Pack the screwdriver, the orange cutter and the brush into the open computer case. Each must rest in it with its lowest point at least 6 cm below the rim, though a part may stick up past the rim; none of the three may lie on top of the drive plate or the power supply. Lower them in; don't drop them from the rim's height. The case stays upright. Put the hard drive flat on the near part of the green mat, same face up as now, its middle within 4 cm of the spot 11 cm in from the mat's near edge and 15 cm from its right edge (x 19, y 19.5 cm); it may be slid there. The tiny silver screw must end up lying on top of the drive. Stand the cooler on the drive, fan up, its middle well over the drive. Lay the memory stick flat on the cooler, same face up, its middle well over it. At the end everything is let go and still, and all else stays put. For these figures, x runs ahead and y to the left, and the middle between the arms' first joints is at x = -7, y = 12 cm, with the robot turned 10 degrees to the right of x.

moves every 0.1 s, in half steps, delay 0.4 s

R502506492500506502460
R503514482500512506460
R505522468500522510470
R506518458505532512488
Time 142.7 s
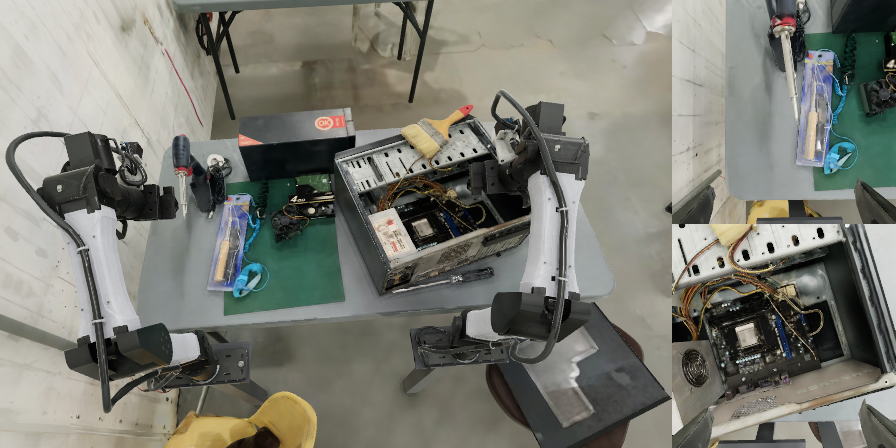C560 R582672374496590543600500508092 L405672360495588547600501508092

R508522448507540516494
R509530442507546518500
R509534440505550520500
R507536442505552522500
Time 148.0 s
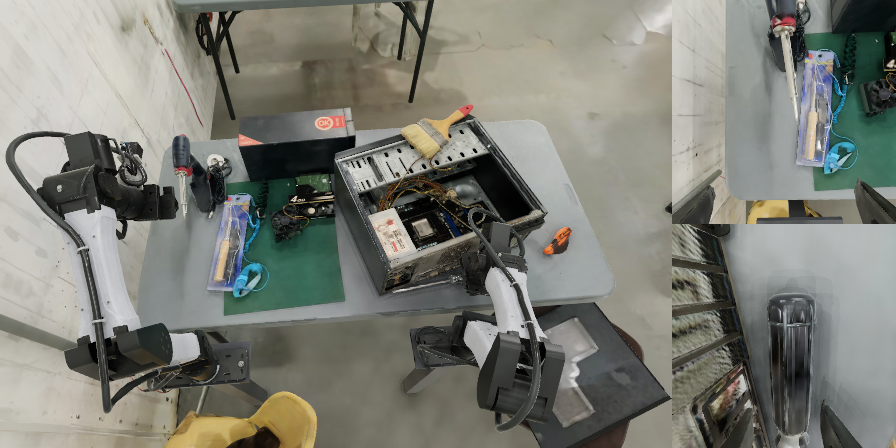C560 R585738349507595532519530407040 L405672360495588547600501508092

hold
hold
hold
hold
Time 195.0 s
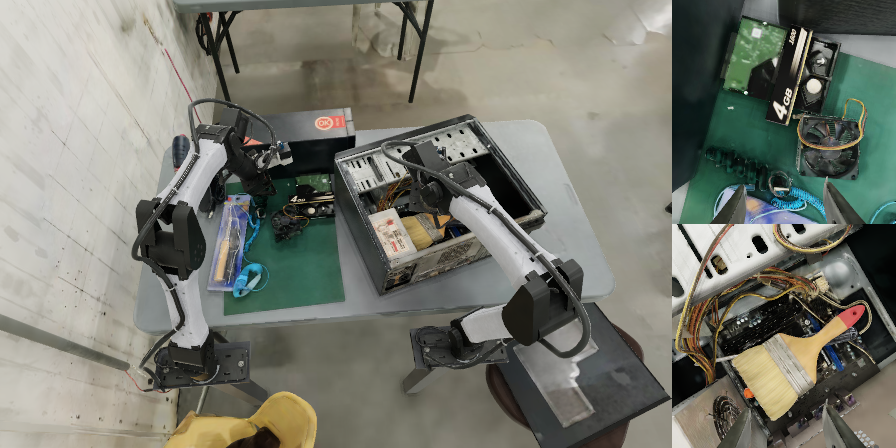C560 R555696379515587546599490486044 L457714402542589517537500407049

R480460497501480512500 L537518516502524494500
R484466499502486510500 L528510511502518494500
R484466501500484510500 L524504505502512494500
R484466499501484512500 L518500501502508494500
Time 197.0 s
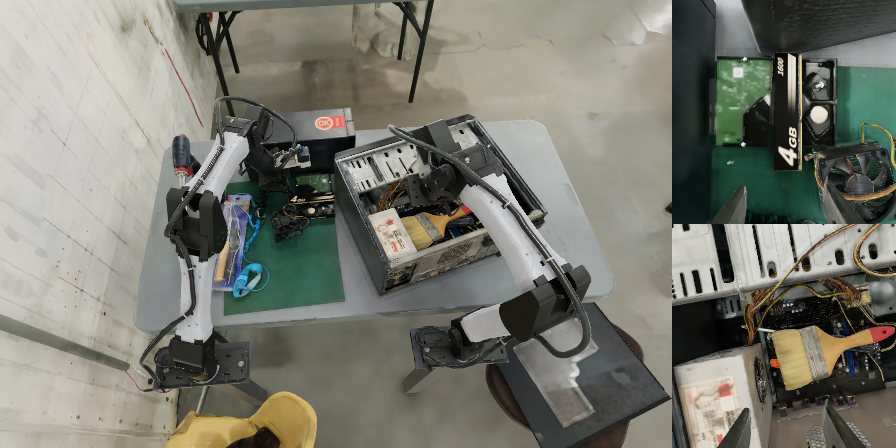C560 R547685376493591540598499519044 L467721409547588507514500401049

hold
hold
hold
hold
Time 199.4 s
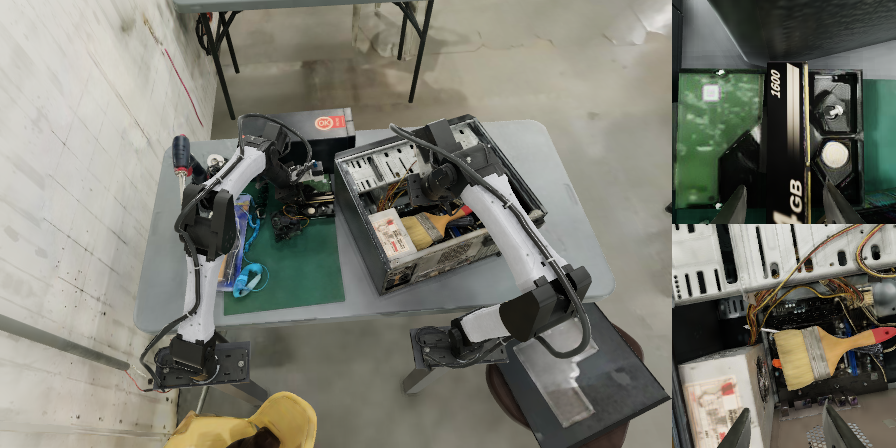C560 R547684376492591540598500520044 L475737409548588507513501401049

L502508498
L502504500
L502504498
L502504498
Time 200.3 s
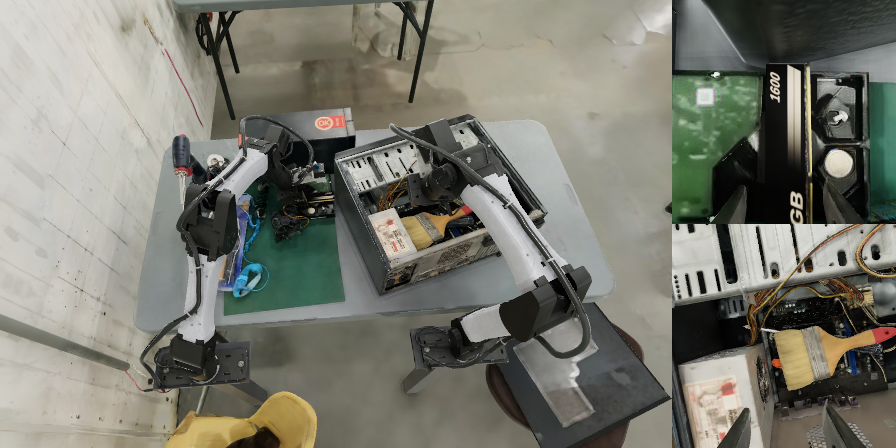C560 R547684376492591540598500520044 L476738409548588507514501401049

L500504496498500502487
L500504498498500502490
L500504498498500502490
L500504498498500502490
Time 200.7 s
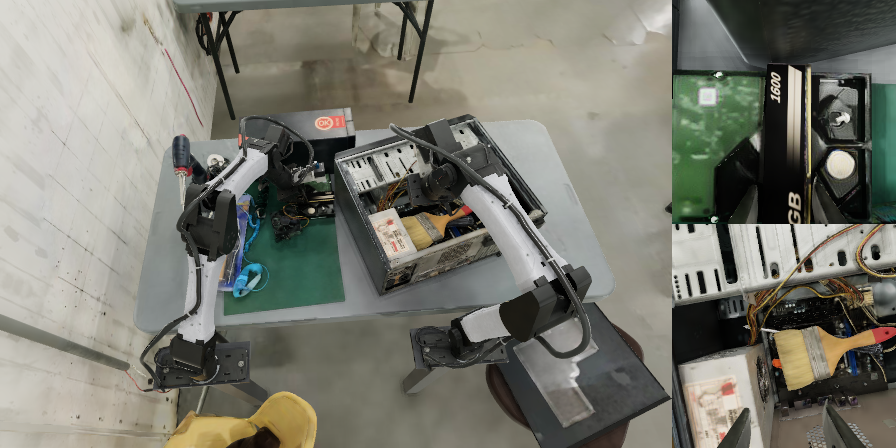C560 R547684376492591540598500520044 L477738410548588508515501401033

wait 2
L500490500
L500476498
L496460494502492502490
L492442498506484500490
L485432489506472500490
L481422485508464500490
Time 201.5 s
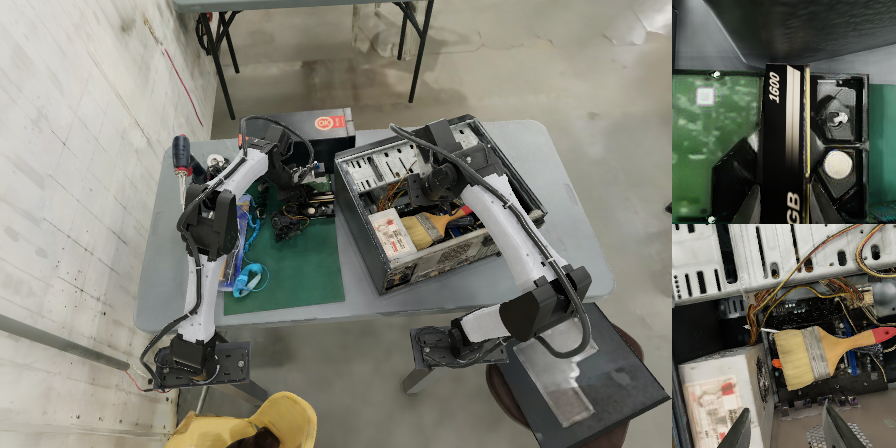C560 R547684376492591540598500520044 L477738409547588506515499401031

L481414487510458498490
L483410487512454495490
L487412485510454494490
L489414482510452494490
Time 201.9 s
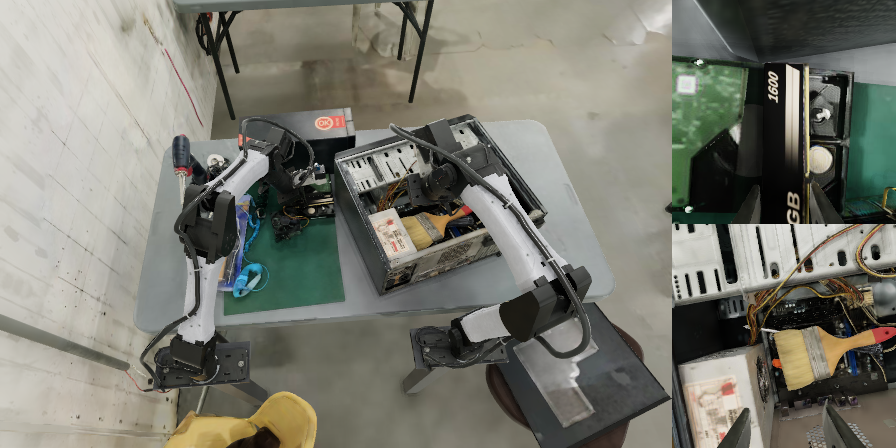C560 R547684376492591540598500520044 L476738405544590506522496403031

L492426494512466493490
L492436504510478494490
L494446510512488493490
L496450510512494493490
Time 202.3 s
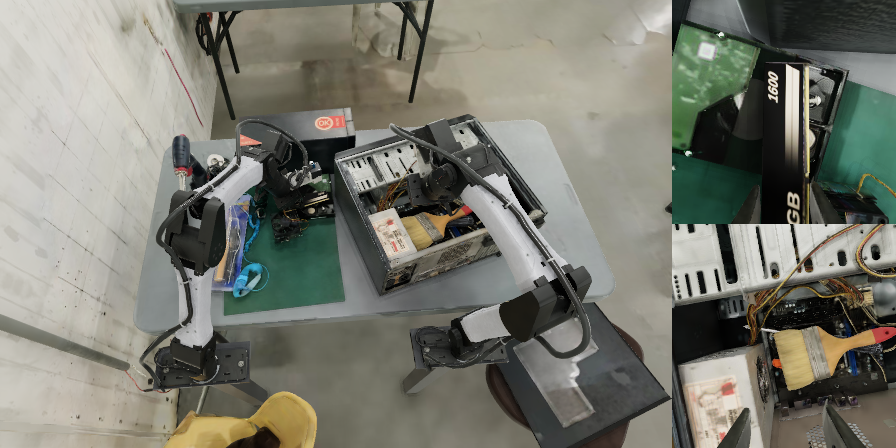C560 R547684376492591540598500520044 L473732400539591517545498411031

L498450510512496491490
L498448510514498491490
L498452510512498493490
L500464506508500494490
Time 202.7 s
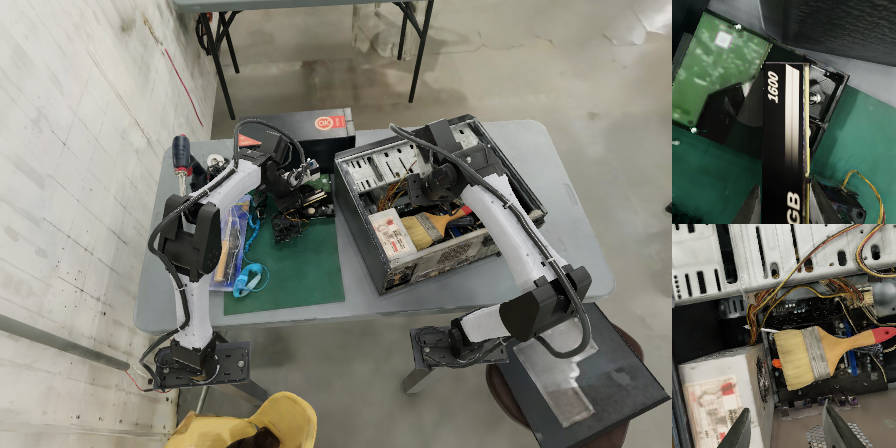C560 R547684376492591540598500520044 L473730399537591520552497415031

L500484504
L500496502
hold
hold
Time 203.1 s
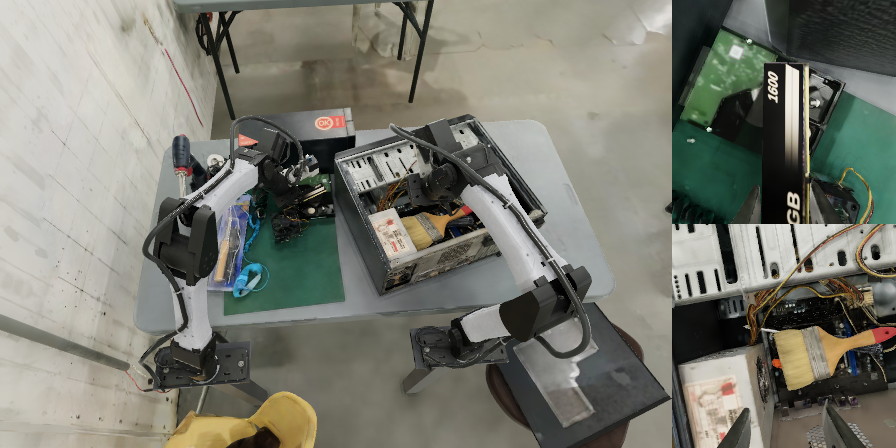C560 R547684376492591540598500520044 L473725400538589524553500415031

hold
hold
hold
hold
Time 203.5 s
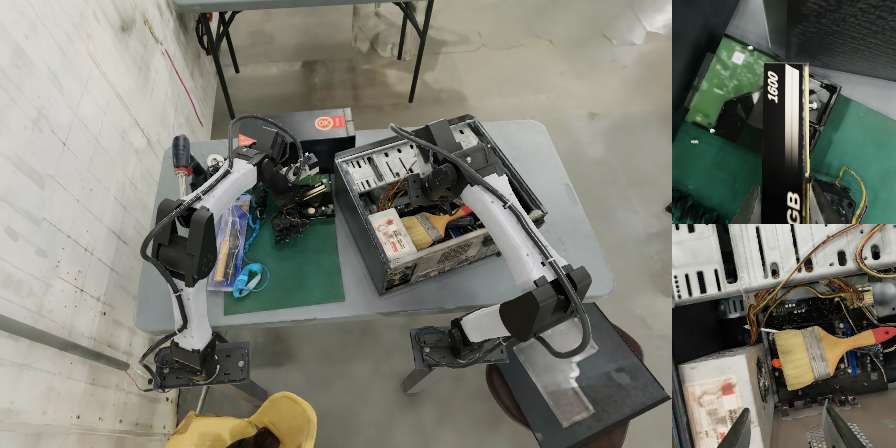C560 R547684376492591540598500520044 L473724400539589525553500415031

hold
L500502498502494500490
L498502496502488500490
L493504484498476502490
L491504476496466504490
L487504475496454504490
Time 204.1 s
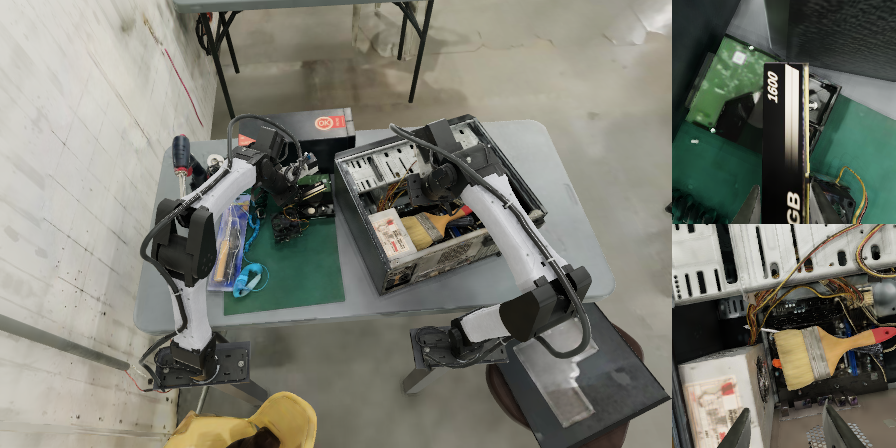C560 R547684376492591540598500520044 L473723401540588526553501415031

L489506472496448504490
L489510468496444504490
L485512471496442506490
L483512471496438506490
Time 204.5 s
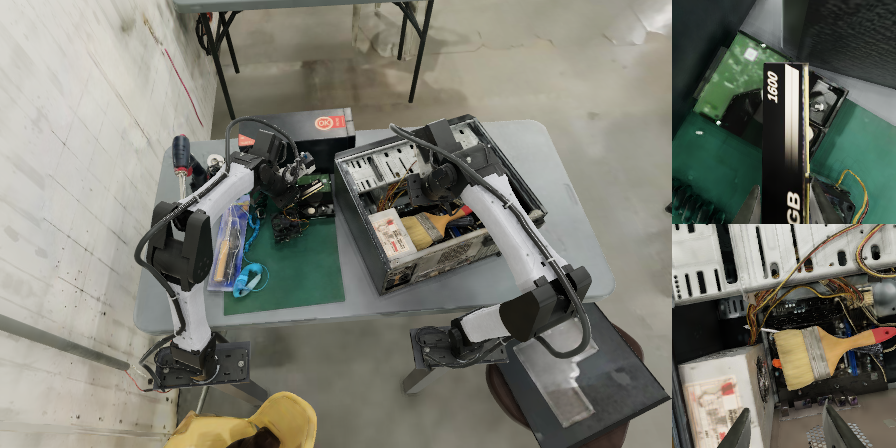C560 R547684376492591540598500520044 L472723400537587532564500423031

L481510473496438506490
L481510475498436506490
L479508477500436506490
L479508477500436506490
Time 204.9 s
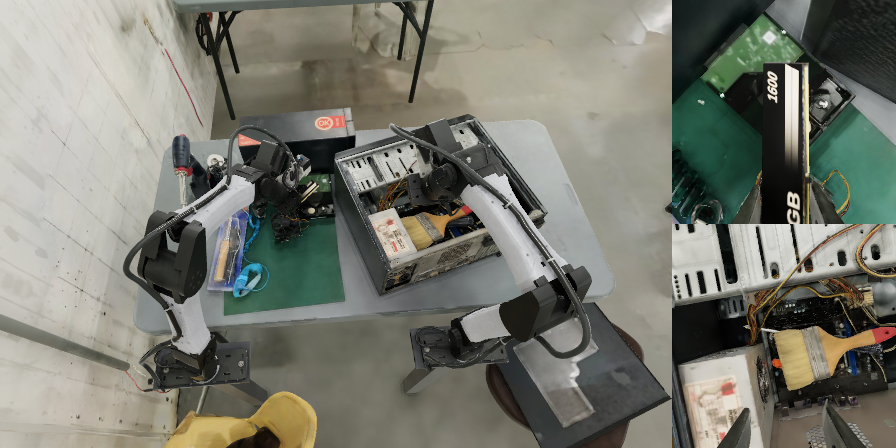C560 R547684376492591540598500520044 L471724396530587538579500439031

L477508477500436506490
L477508475502436506490
L475510471500436506490
L473510467500436508490
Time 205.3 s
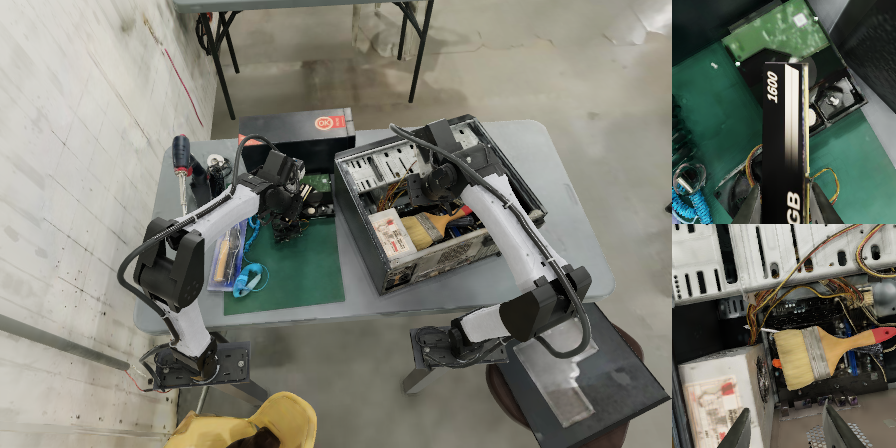C560 R547684376492591540598500520044 L471724392518588543593499463031

L471508469500436508490
L471508471502436508490
L473508473504436508490
L477514479506442508490
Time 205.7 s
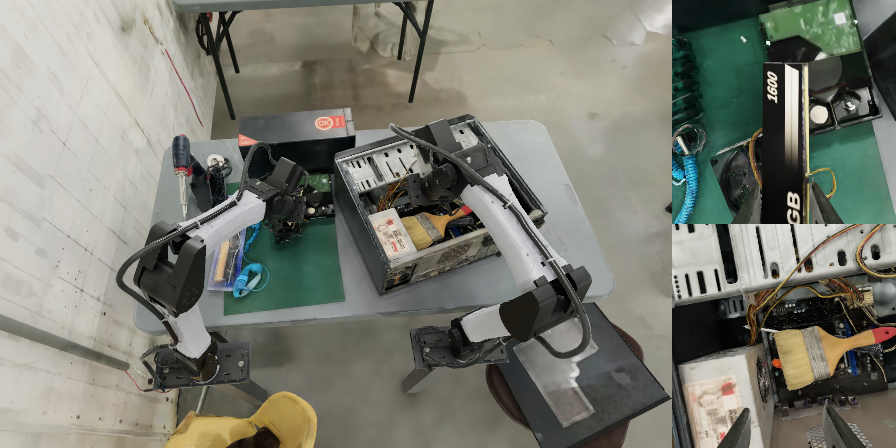C560 R547684376492591540598500520044 L470725389506589546600498491031

L481522485506450508490
L484530491504464510490
L484540493503474512490
L484546491499484514490
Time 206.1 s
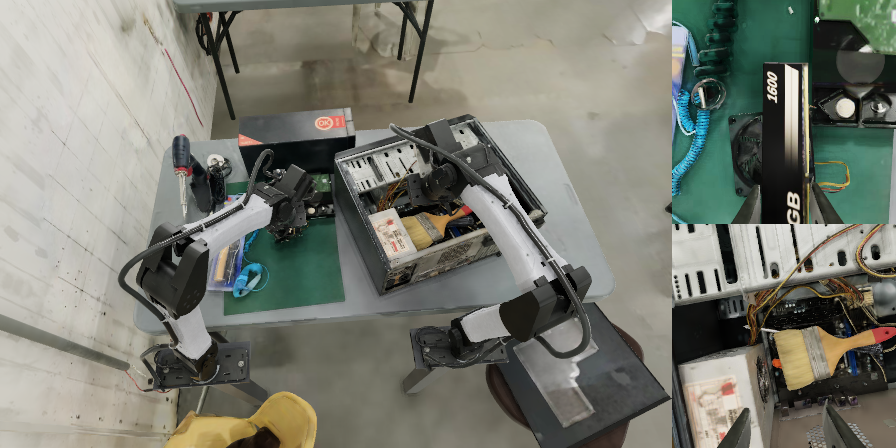C560 R547684376492591540598500520044 L467726384492590544598499519031

L483548489499488514490
L486542491499492514490
L488542491499494514490
L488544491497496514490
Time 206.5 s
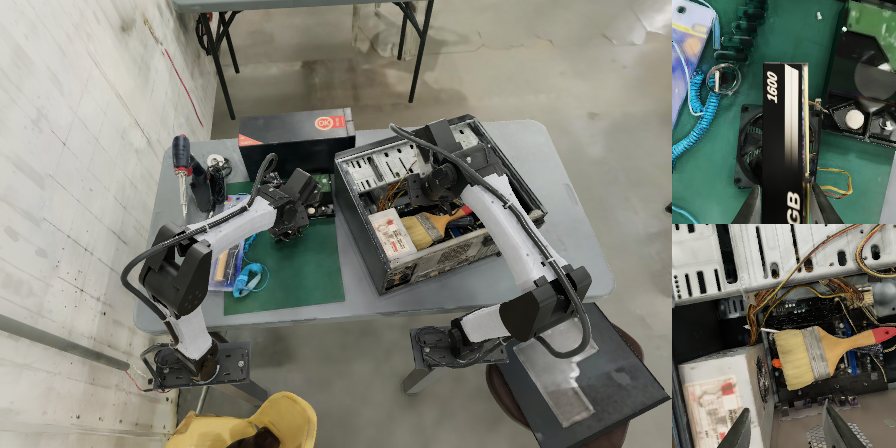C560 R547684376492591540598500520044 L466727384486589544593497537031

L487546489497498516490
L487544489497498516490
L487538489497498516490
L488532491497498514490
